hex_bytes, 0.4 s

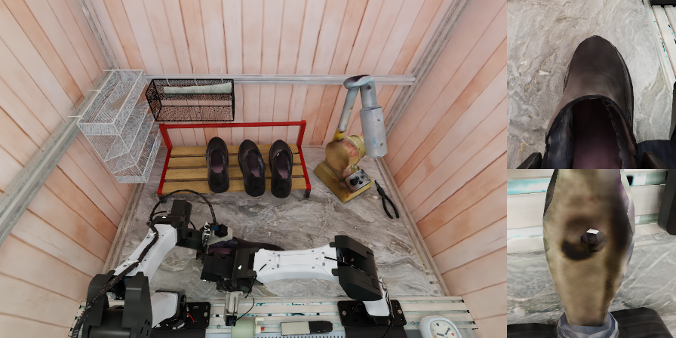R -64 815 202, -21 97 13, -98 -21 2, 33. L -80 756 297, 83 56 3, 3 1 -100, 68. Camera 871, 1 77 64, 100 -1 0

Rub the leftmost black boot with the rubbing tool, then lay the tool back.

7EE60C76D90B8C890BFFF8017FC800800800800B4B
